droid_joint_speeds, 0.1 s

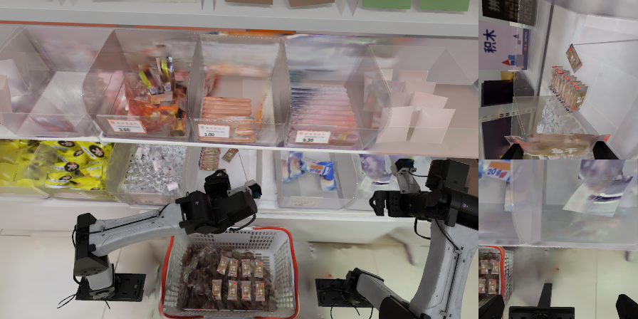R joints -20 64 90 -90 -9 -20, 200 -445 183, 45 0 -89, 2 -100 1, 95. L joints -72 107 105 -59 -57 22, 264 36 163, 88 0 -47, -46 -20 -86, 60. Camera -104 -8 838, 55 -1 -83, 2 -100 2

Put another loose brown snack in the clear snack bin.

[0.00, 0.00, 0.00, 0.00, 0.00, 0.00, 0.00, 0.30, 0.02, -0.44, 1.16, 0.12, 0.51, 0.44]
